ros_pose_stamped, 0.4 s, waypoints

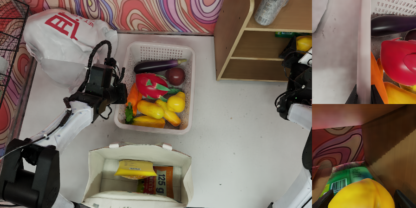R 566 -439 209, 95 -29 11, -28 -95 -11, 80. L 425 175 92, 55 -27 -79, -8 -96 27, 15. Camera 32 44 905, 39 1 -92, 4 -100 1
right_pose: {position: {x: 0.5659, y: -0.4390, z: 0.2093}, orientation: {x: 0.655, y: -0.134, z: 0.741, w: 0.069}}
right_gripper: {position: 0.0796}
left_pose: {position: {x: 0.4255, y: 0.1748, z: 0.0917}, orientation: {x: 0.945, y: 0.001, z: 0.293, w: 0.143}}
left_gripper: {position: 0.0148}

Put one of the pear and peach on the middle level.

right_pose: {position: {x: 0.5508, y: -0.4350, z: 0.2184}, orientation: {x: 0.647, y: -0.133, z: 0.748, w: 0.070}}
right_gripper: {position: 0.0807}
left_pose: {position: {x: 0.4254, y: 0.1746, z: 0.0919}, orientation: {x: 0.945, y: 0.001, z: 0.293, w: 0.143}}
left_gripper: {position: 0.0094}
